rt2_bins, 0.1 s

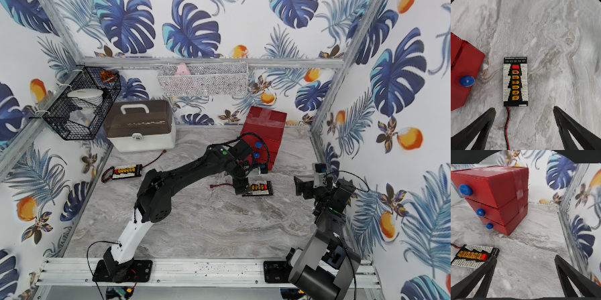R 317 -396 151, 91 16 -38, 17 -99 0, 92. L 310 -163 112, 2 -51 -86, -100 -3 -1, 92. Camera -120 -64 872, 63 0 -78, 0 -100 0

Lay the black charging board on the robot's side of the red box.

0 128 128 128 128 128 128 0 128 128 128 128 128 128 0
